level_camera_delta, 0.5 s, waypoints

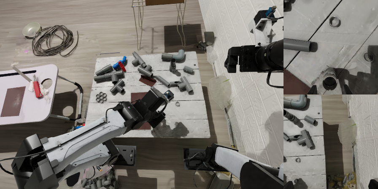R 267 395 260, 1 89 45, 100 1 -5, 95. L 7 624 182, 37 88 29, 62 0 -79, 34. Camera 700, -10 91 40, 99 11 0

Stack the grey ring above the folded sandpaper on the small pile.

R500500500 L502491503501500499501
